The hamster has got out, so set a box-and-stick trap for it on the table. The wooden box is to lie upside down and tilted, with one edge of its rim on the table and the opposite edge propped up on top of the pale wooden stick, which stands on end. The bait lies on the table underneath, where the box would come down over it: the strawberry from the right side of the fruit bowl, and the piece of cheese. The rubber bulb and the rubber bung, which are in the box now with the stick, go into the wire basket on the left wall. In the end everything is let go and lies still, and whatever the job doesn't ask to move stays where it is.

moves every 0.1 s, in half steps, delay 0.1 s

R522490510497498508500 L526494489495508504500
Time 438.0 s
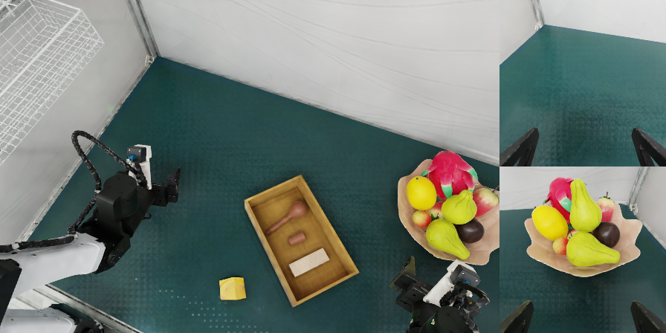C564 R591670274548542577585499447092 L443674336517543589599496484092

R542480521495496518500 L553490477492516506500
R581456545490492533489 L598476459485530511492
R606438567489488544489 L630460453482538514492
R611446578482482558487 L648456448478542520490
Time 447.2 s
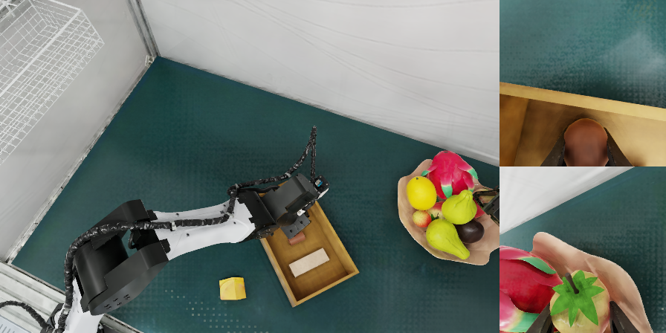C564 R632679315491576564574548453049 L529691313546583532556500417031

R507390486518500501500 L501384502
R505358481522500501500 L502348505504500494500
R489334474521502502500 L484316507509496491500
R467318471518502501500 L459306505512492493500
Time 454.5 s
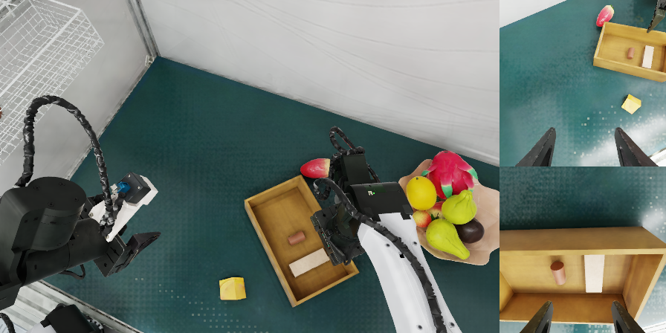C564 R537672288489599500538504408055 L457633287547576545564506424060

R503488472491494495500 L572612455495540509500
R501486473492496497500 L576612453494540507500
R501486473492496497500 L579612452493540505500
R499486474492496497500 L581618451492540506500
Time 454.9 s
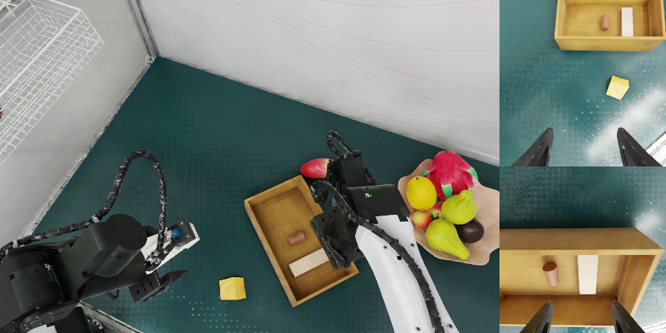C564 R537673286491600498540502408055 L466653277548583529544506410063

R498488477493498499500 L576606453490538502500
R499492483 L574590459493534499500
R498498490 L563560470495528493505
R500500496 L553542477497522493505
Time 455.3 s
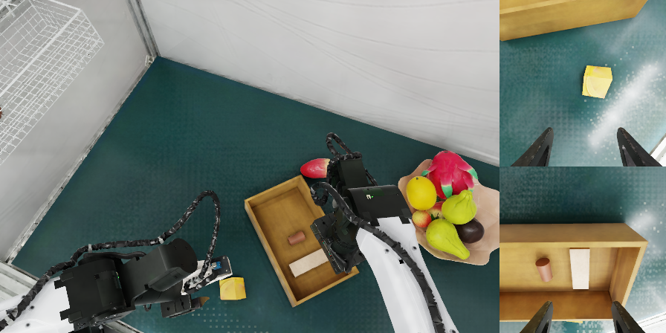C564 R537671284492600496541499409055 L475673268544589513525501403064

L535520489499512492500
L522508495499506494500
L510504498499504494500
L505504498
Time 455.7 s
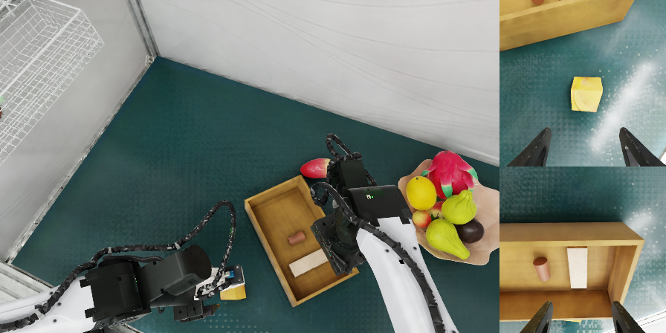C564 R537671283492600495541498409055 L480676267547588510519501402068

L503506497
L501508497
L499506498
L499506498
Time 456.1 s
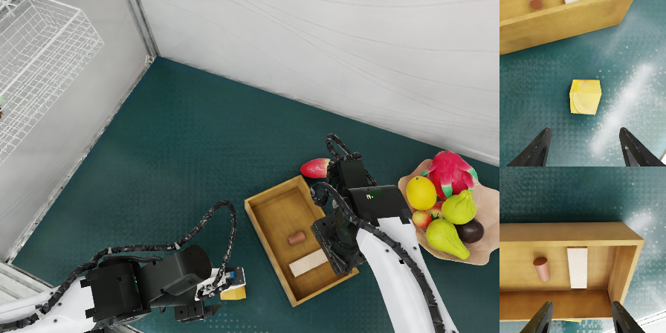C564 R537671283492600495541498409055 L480677266548587509518500402068

hold
hold
hold
hold
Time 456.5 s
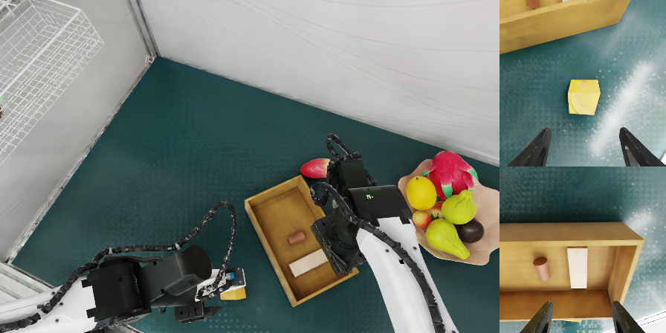C564 R537671283492600495541499409055 L480677266548587508517500401068

hold
R493524503500498500500 L512518503
R487546501 L527536506501502502500
R483564501500496500500 L534548509
R480572504 L539546509501502497500
R485568511 L539532509504502494500
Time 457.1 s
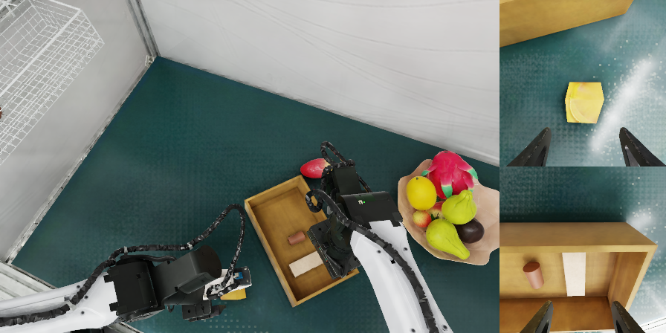C564 R536677282492599493543497410055 L483684267545589506517499401068

R489564514 L539526509503502492500
R492560512 L534520507503502492500
R491558510 L527518508504500494500
R493558505 L523514503502500495500
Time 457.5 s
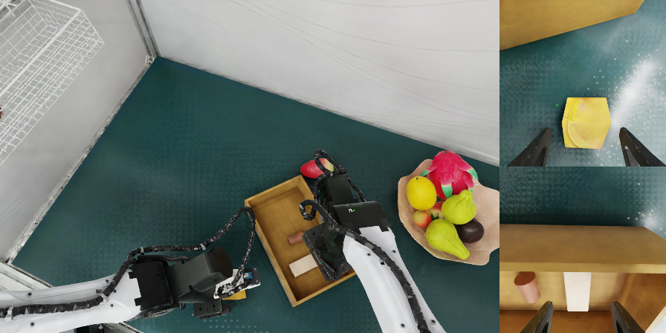C564 R535683282492600496544500410055 L487690268546589506516499401068

R495556502 L521510502
R495550502 L514506502
R496544502 L508500503
R496538500 L505498502
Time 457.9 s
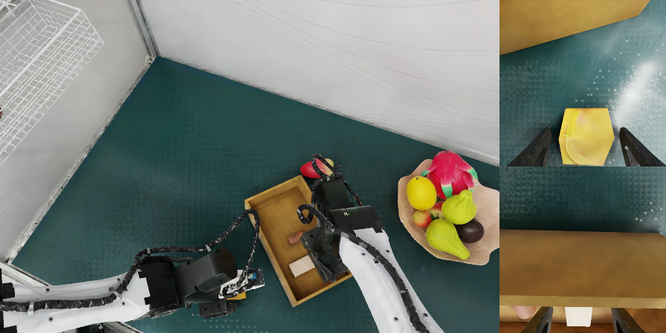C564 R534688282492600497544501410055 L489692268547588507515499401068

R497534497493500499500
R497530497493500499500
R498528495493500499500
R498526496493502499500
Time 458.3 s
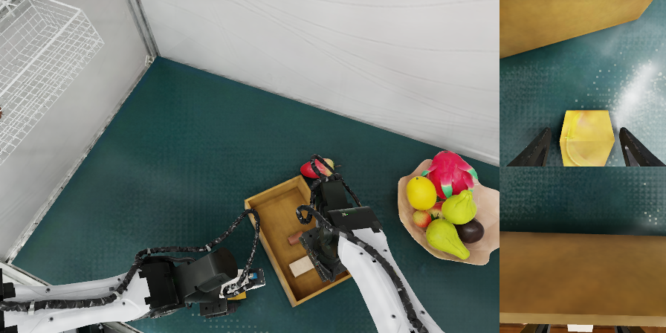C564 R534689283492600497544501410055 L490692268548588507515499401068

R498526496493502499500
R498522496493502499500
R499512498
hold
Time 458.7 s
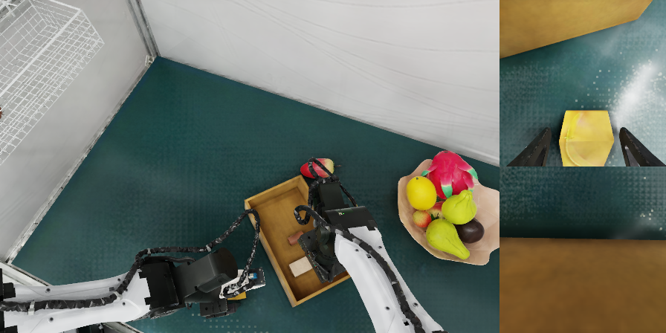C564 R534692282492600494544498410055 L490692268548588507515499401068

hold
R500500504
hold
R500500504
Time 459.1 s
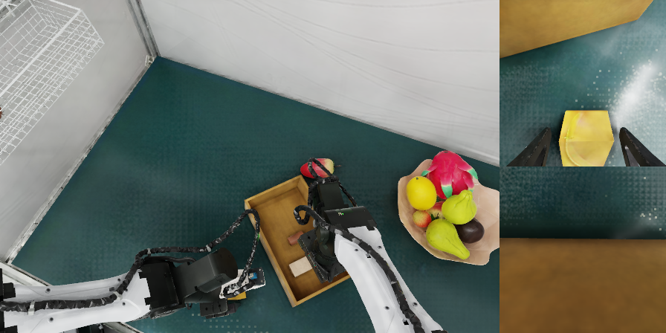C564 R534692282492600494544498410055 L490692268548588507516499401068

hold
R499500503501500502495 L500500500502500499495
R501500502501498502495 L500500500502500499495
R500500500500498500492 L500500500500500500492
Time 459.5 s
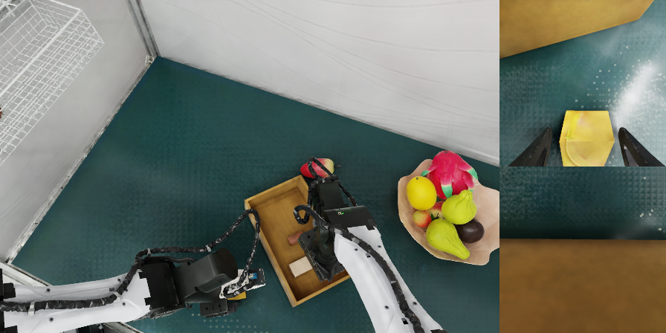C564 R534692283492600495543498410052 L490692268548588507516500401064

R502500499500498500492 L498500501500500500492
R501498497500500500492 L498500501500500500492
R501498497500500500492 L498500501500500500492
R501498497500500500492 L498500501500500500492
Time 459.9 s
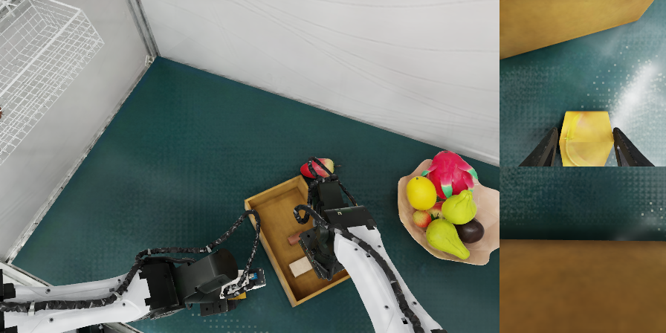C564 R533692283492600495543499410040 L490692268548588507516500401053

R501498497500500500492 L500500500500500500492
R501498497500500500492 L500500500500500500492
R501498497500500500492 L500500500500500500495
R500500496498500501492 L500500500500500500495
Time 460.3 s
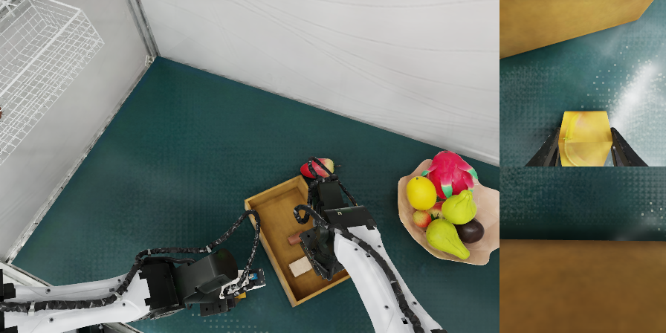C564 R533692283492600495543499410030 L490692268548588507516500401047

R501500497500500500495 L500500500500500500506
R501500497500500500495
R500500496498500501506
hold
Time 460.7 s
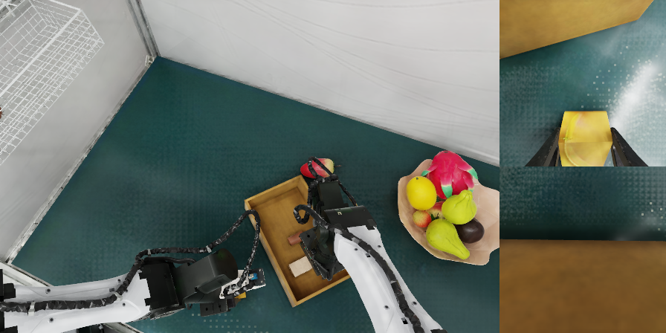C564 R533692283492600495544499410030 L490692268548588507516500401047

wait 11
R501484497 L496486502
R501470497 L493472503
R501444497 L485448505
R500420504 L482426508
R503378516513496499500 L485396524
R507344521520494496500 L486376537
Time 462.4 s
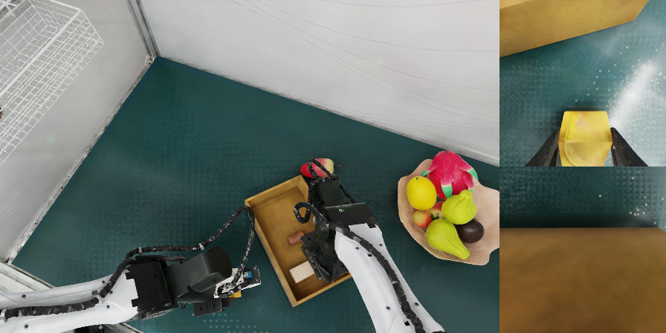C564 R533689280492599489544493410030 L487686269547588508517500401047

R527342508534482487500 L509396575498500501500
R549358496545470478500 L526424604
R567398484550462469500 L542460626494500507500
R573432487554456463500 L551476631494502507500
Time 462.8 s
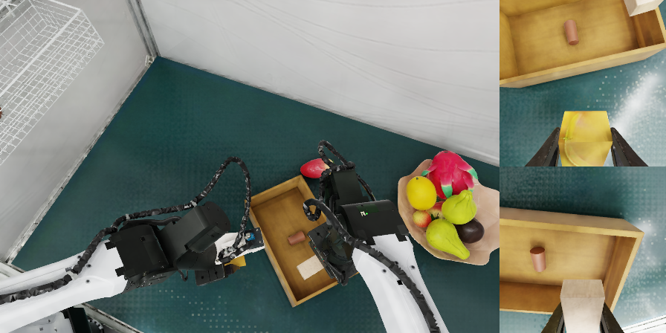C564 R536668278496600502552503415030 L491670285549586513522501403047

R579454505559454461500 L559478629495504502500
R579458520564454463500 L566472635497504499500
R577452531571454462500 L567478637497502499500
R574444539575452462500 L565486637497500499500
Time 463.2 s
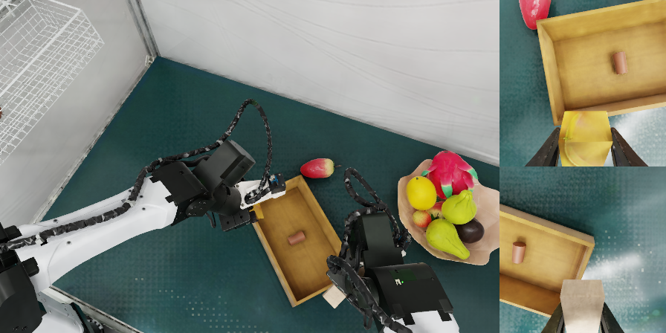C564 R546665268507598520571509430030 L501668309547587513526501403047

R573438542577452462500 L560498635496500500500
R572432545579452461500 L556504633494500501500
R570426545578452459500 L547524611494500501500
R565422543579450461500 L537542589492500501500
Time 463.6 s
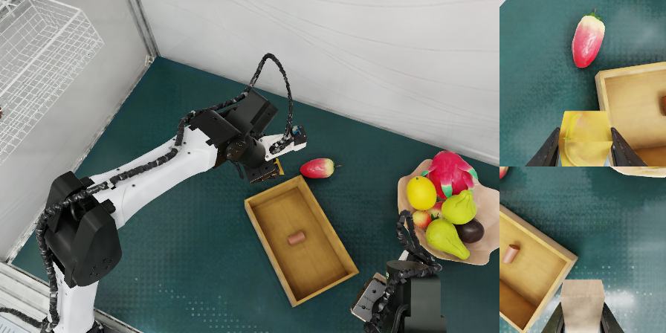C564 R558664264512588546586514451030 L513669335547587517530502405047

R561414543579446461500 L517564543490502502500
R557410540581444460500 L510572517492504501500
R551408541576446460500 L500564500494504501500
R542406541574446461500 L504556500498504496500
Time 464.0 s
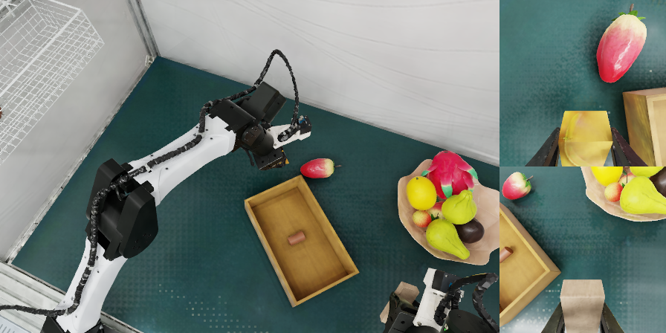C564 R570662261510570570596512474030 L516680344544589514531500405047

R529406542565454465500 L506550504500504496500
R520408539558460468500 L508548503500504496500
R506414539548470475500 L509538505500504496500
R501422537540478478500 L506534504500504496500
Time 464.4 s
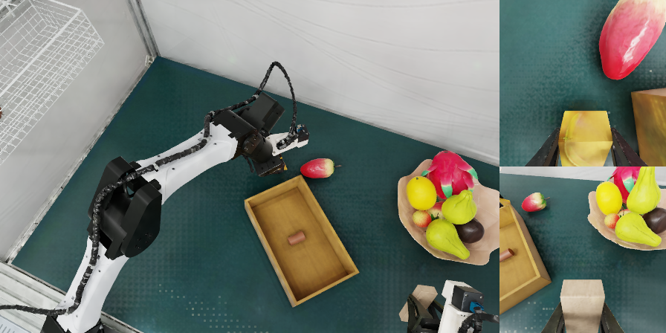C564 R575659261503558581599508490030 L516687344544588514531500405047

R501430532533486481500 L505528502498504496500
R506436528528492485500 L504526500498504496500
R509438526527496486500 L504520500498504496500
R510440524527498486500 L504516498497504497500
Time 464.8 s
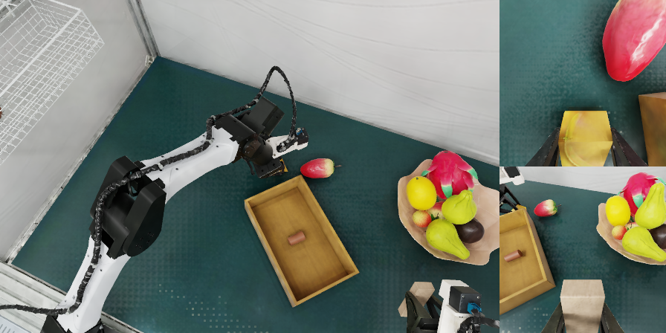C564 R573657263499554584600506497030 L516690344545588515531500405047

R512444523525498487500 L504512498497504497500
R511454519519500489500 L504510498497504497500
R509466516514500492500 L502508499497504497500
R507476512509500496500 L504508498497504497500
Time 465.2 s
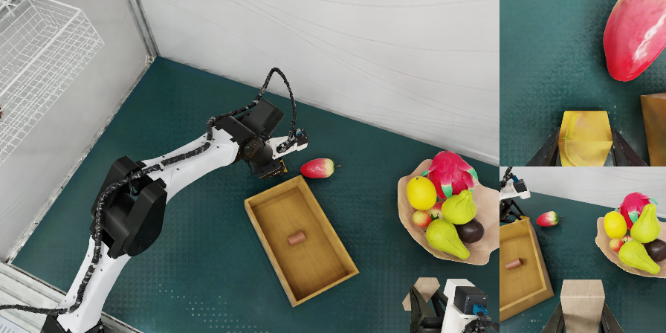C564 R574652265500547588600502499030 L516691344545588515531500405047

R506482508507500497500 L502506499
R504488505
R503492503 L501498502
R503496501
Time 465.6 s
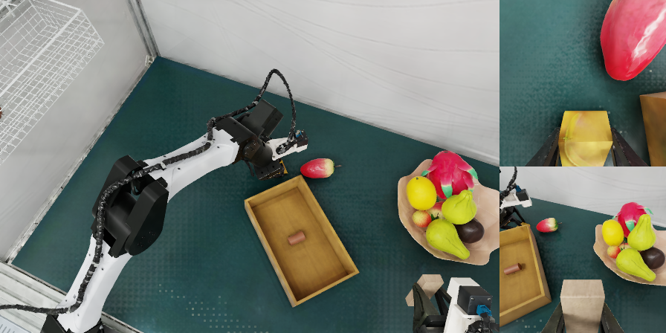C564 R574650266501544590600501499030 L516692344546588513530498405047

hold
hold
hold
hold
hold
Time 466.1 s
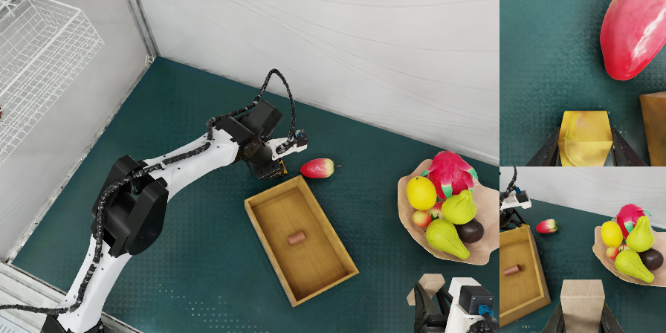C564 R575650266501543590600501499030 L516692344546588513530498404047

hold
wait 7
L501498502500500500515
L501498502500500500515
L498498501500500500509
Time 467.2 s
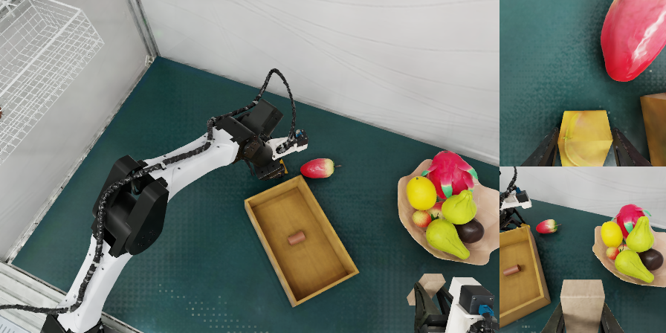C564 R575650266501543590600501499030 L517692344547587513530499404061

hold
L497502497
L497502497
L497488497
L497474497
L497450497
L500426500
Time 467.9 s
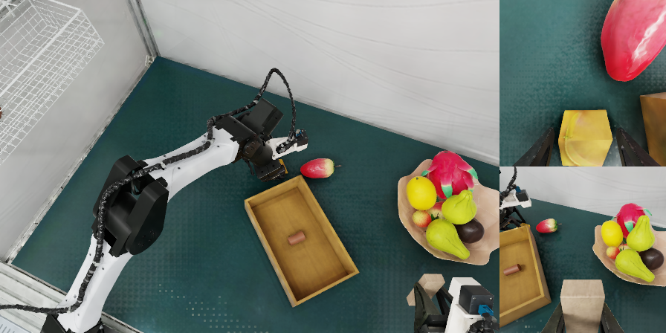C564 R575650266501544590600501499030 L516691344546588512530498404061

L502390499
L499364494
L494370441501498502500
L489388391499496503500
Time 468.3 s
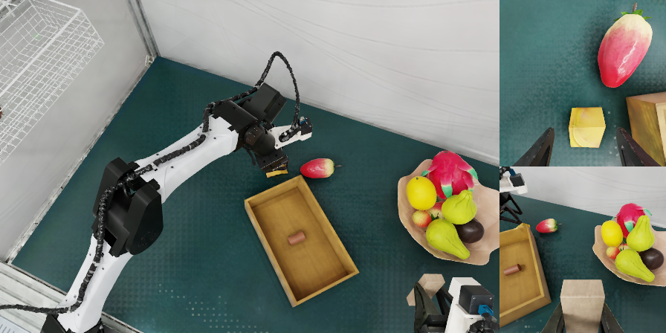C564 R575650266501544590600501499030 L518679345547587514530499405061

L481426342498492505495
L496446327501490502495
L502470335506488499492
L503488354509484496495
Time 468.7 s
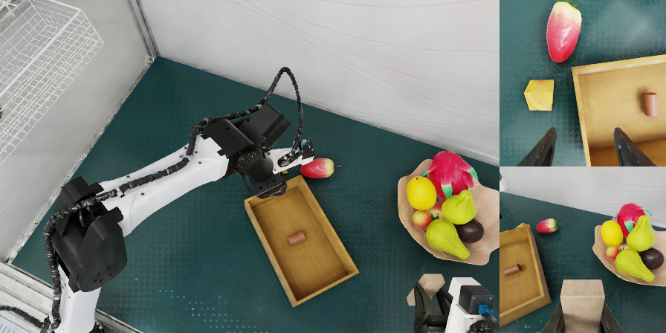C564 R575650266501544590600501499030 L514671320542590509529496404056

L501498379509480496495
L502500396510480493500
L506492430511480491500
L504488450509482491500
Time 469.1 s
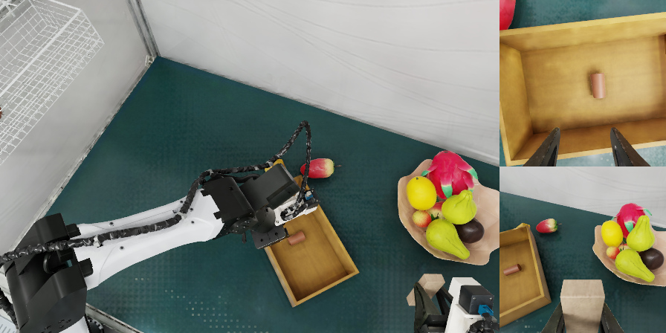C564 R575650266501544590600501499030 L513675296539592510532497405050

L505480481509484490500
L504478498509488491500
L501478506508490492500
L500478504508494494500
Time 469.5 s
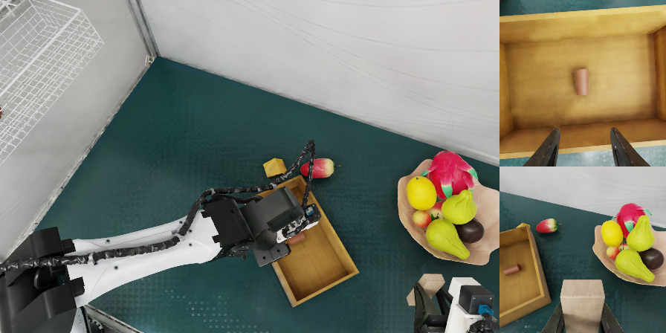C564 R575650266501544590600501499030 L514675291540591513536498407050

L497478503507494495500
L496480502507496495500
L499482503505496496500
L499488503
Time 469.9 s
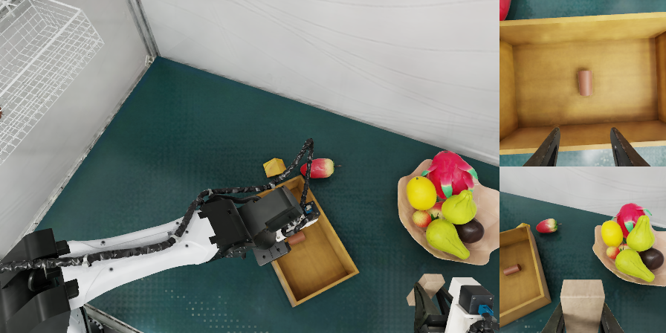C564 R575650266501544590600501499030 L514673292541590516538499407050

hold
hold
hold
hold
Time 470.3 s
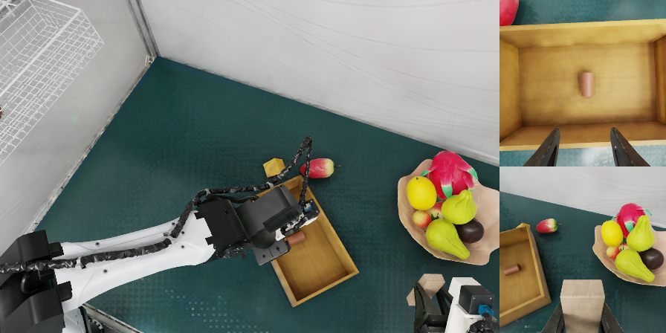C564 R575650266501544590600501499030 L514672292542589517539500408050

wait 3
L516520502
L529538507500498500500
L542558512
L548576516
L546570519
L547550523
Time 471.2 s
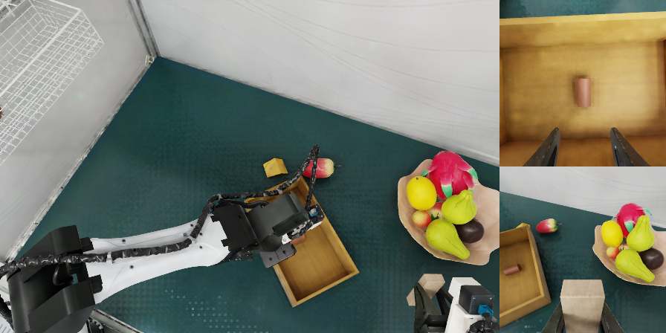C564 R575650266501544590600501499030 L517681292540590516539500408050

L545534522504498494500
L542530521504498494500
L536530517
L531530515
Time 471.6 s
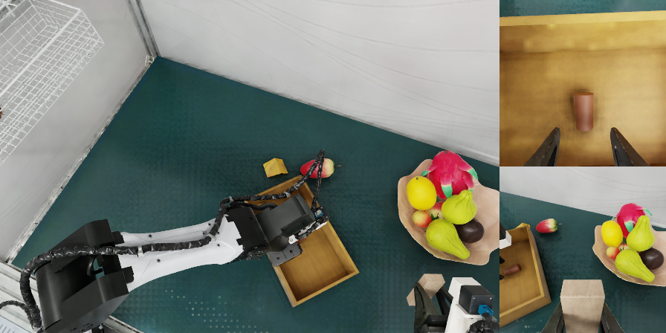C564 R575650266501544590600501499030 L522687294541590517539500408050

L526526515
L525524513
L521518513
L517514510
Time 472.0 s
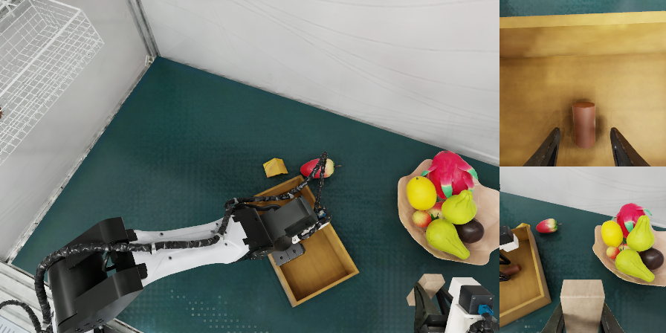C564 R575650266501544590600501499030 L524690295541589517539500408050

L515512509
L515510509
L514512507
L514512507
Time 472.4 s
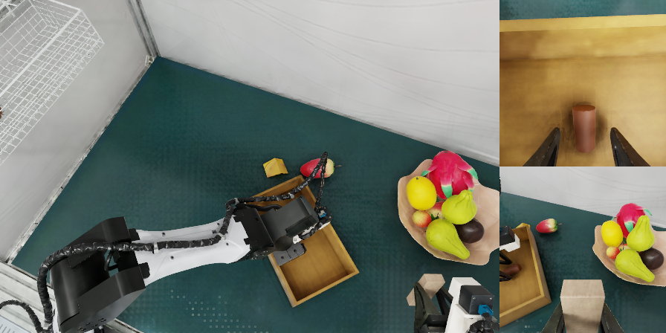C564 R575650266501544590600501499030 L524690295542589518539500408050

L509512505
L503508503
hold
hold
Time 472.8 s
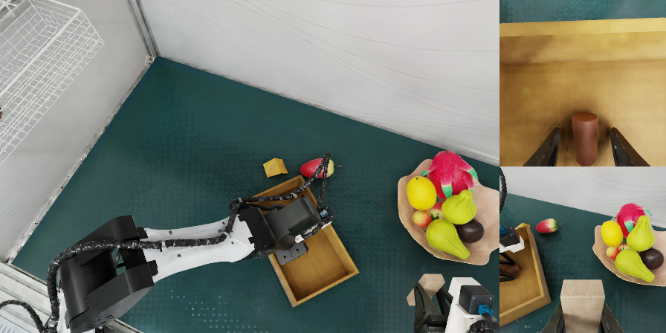C564 R575650266501544590600501499030 L525692296541589518540500408050

hold
hold
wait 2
L500500500500500500495
L500500500500500500495
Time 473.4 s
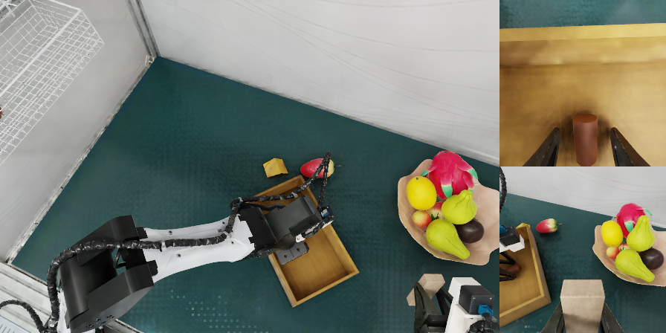C564 R575650266501544590600501499030 L526691296541589518540500408047

L500500500500500500492
L500500500500500500492
L500500500500500500492
L500500500500500500492
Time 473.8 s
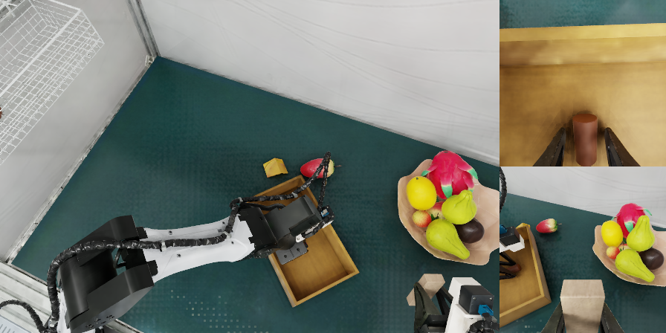C564 R575650266501544590600501499030 L526691296541589518540500408036

L500500500500500500492
L500500500500500500492
L500500500500500500492
L500500500500500500492
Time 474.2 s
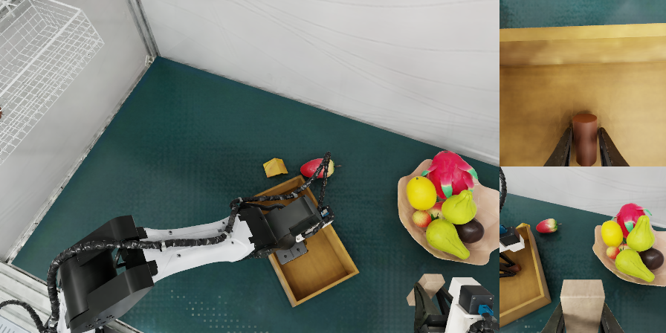C564 R575650266501544590600501499030 L526691296541589518540500408025

L500500500500500500492
L500500500500500500492
L500500500500500500495
L500500500500500500495
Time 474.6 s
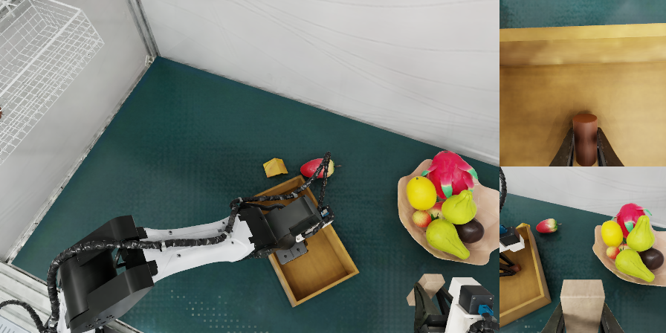C564 R575650266501544590600501499030 L526691296541589518540500408021

L500500500500500500506
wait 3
L500488500
L500474500
L500450500
L497430497
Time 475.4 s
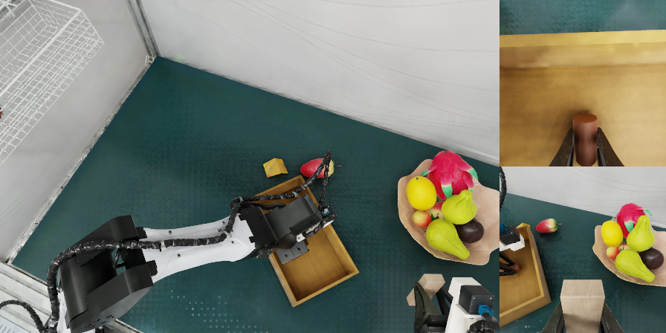C564 R575650266501544590600501499030 L526690296542589518540500408021

L490396498
L483364497500498500500
L461330502505492496500
L437316506508486492500
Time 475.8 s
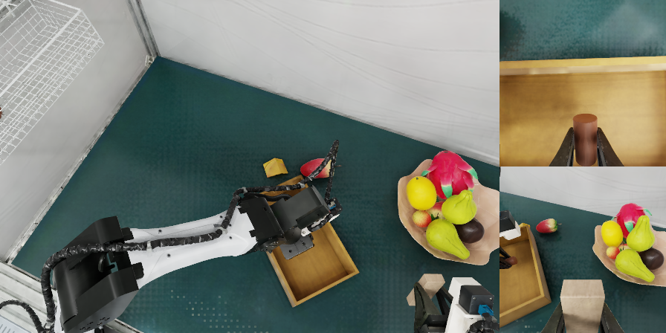C564 R575650266501544590600501499030 L527679297541589518540500408021

L399330509509478491500
L375348518511470491500
L356370526514464492500
L347390526513462494500
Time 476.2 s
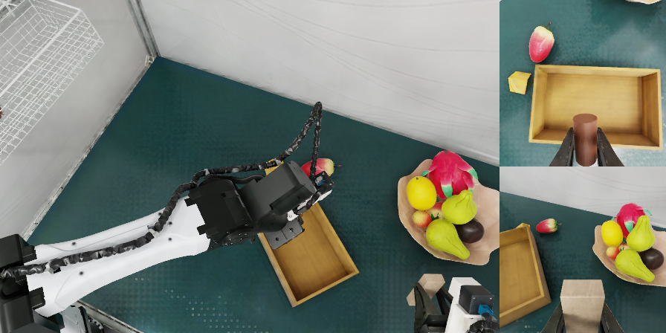C564 R575650266501544590600501499030 L517651299547584528549502413021

L351402524513462494500
L353404523515462494500
L353404523515462494500
L352402522515462494500
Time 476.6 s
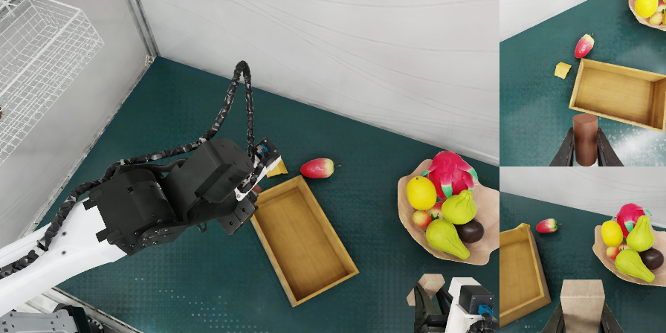C564 R575650266501544590600501499030 L496632304546577544565505424021

L352402522514462492500
L355398523514462492500
L358388521517464488500
L362382519517464488500
